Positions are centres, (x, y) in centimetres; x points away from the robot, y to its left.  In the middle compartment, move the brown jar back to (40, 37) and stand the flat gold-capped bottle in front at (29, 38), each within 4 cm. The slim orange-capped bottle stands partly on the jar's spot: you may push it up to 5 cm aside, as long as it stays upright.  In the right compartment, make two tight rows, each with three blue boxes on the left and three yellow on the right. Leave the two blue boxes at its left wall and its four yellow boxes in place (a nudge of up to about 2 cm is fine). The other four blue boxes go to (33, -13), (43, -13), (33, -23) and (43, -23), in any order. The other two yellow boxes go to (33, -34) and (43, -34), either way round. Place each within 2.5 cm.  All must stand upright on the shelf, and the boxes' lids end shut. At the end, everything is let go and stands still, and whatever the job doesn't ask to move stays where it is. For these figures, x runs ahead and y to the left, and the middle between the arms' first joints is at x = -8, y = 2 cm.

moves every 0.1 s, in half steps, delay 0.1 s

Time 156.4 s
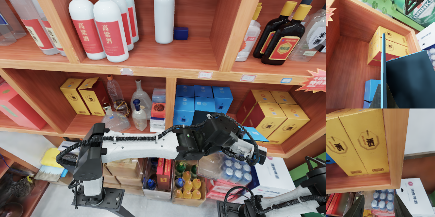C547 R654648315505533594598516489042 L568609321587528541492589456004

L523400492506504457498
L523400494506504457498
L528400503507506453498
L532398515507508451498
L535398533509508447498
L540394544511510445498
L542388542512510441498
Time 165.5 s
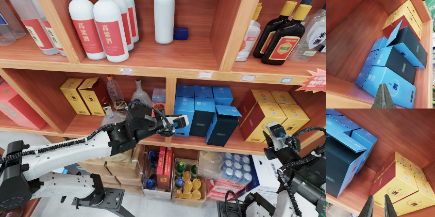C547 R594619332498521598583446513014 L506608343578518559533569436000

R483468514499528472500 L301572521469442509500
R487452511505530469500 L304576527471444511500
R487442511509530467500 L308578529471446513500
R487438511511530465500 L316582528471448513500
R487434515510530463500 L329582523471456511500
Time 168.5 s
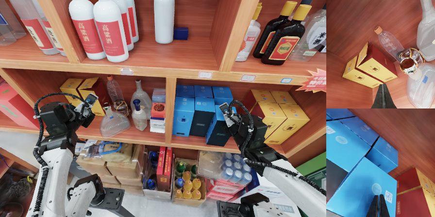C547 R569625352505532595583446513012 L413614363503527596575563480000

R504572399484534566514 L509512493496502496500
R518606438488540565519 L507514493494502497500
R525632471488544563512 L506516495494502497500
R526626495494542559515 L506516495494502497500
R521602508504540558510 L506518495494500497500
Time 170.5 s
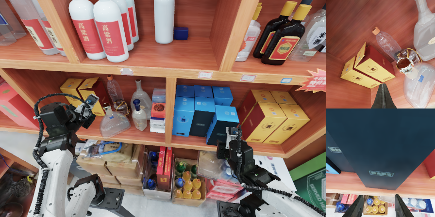C547 R568654340505548588600498495045 L414615362504528596575562478000

R511484507510510501500 L500506500
R509488505506508501500 L500506500
R506492503504506500500 L500506500
R504494502 L500506500
R504494502 L500506500
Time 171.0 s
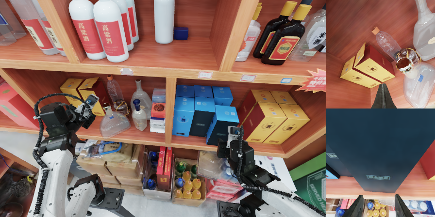C547 R569653340508545589600499492045 L414615362504528596575562478000

R502494502 L500506500
R502494502 L500504500
R502494502
R502494502
R502494502
R502500520
R502504538
R503502548504500500500
R499498548506498499500
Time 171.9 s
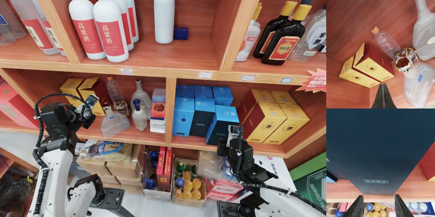C547 R571656343512547588599498487045 L414615362505529596576561478000

R490480545512492503500
R484468546517492504500
R487470548514490503500
R487472550512490503500
R487470555514490503500
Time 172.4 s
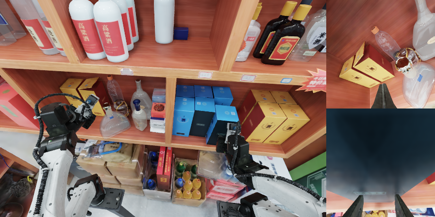C547 R572658348513545588599498486045 L414615362505529596576561478000

R488466561518492502500
R488464567520492502500
R489460569522492502500
R491456571524492502500
R491454571524492502500
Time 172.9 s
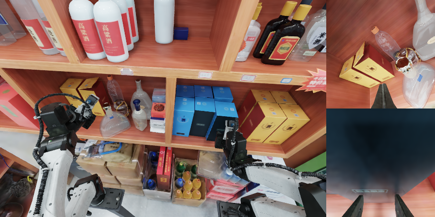C547 R573660355513543589599498486045 L414615362505529596576561478000

R490454559522492502500
R486452546520492502500
R483454508510490503500
R480458476504490502500
R485450449498494504500
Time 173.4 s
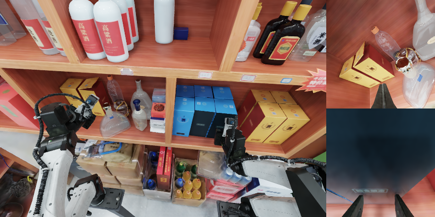C547 R574658359513539591599499486045 L414615362505529596576561478000

R491468427486498503500
R516494412476504502500
R543508409468510503500
R574522416470510501500 L498504518498488484500
R593532427474504501500 L495508535497476468500
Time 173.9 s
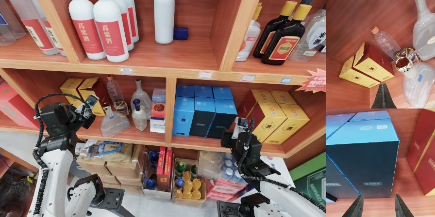C547 R579643346516534593598505481045 L414615362505529596577560478000

R585538442478494502500 L491504547500466458500
R561546450480480502500 L479498554502456454500
R538550460482470504500 L473484557509452451500
R529544465484466506500 L471470557515448450500
R525532469490464505500 L470456559521446452500
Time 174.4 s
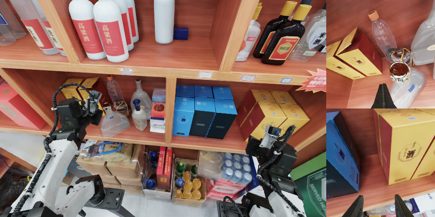C547 R605644335527538589595506468045 L415626370496541591594534489000

R528524473497462506500 L470446561523446452500
R539520472499462508500 L470442563527446451500
R552506473505460506500 L472444563529446451500
R572482473514460501500 L472452567527446451500
R586462476522460496500 L473456571527448449500
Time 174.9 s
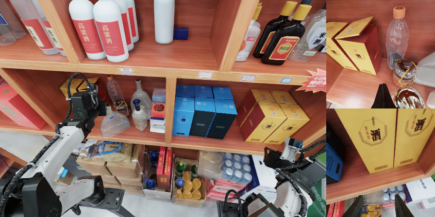C547 R621652325523545586594512469045 L414627379482543589598509516000

R596458473523462492500 L466464584520452456500
R599466468523462494500 L463476592514458460500
R597470466524466496500 L463488590505470471500
R595476465522470502500 L462498580496480480500
R542480482521474506500 L469494549497488488500
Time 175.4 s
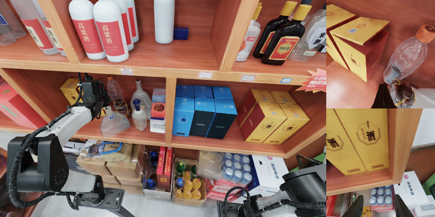C547 R654650315515540590597511479045 L410629397472548583591484539000

R496480498519478508500 L472490525499492494500
R461482510517482512500 L482488506
R463484512515486515500 L487486507
R471484511515488513500 L487484507
R475482510515490513500 L487484507
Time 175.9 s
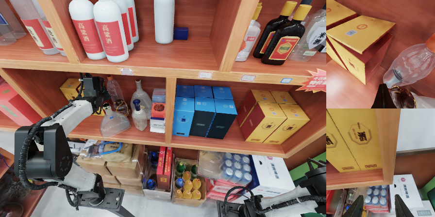C547 R657650313511538592598509484045 L409630399471550581589483542000

R477482510515490513500 L487484507
R479482510515492515500 L487484507
R479482510515492515500 L487482507
R481482510515492515500 L487482507
R481482510515492515500 L489484509
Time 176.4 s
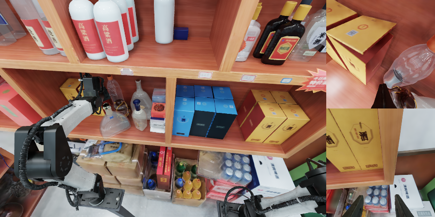C547 R656650313511538592599508485045 L408629399471550581589483543000

R481482510515492515500 L493484509
R481482510515492515500 L493486509
R481482510515492515500 L493486509
R483486510513494513500 L493486509
R485490508509496511500 L493486509
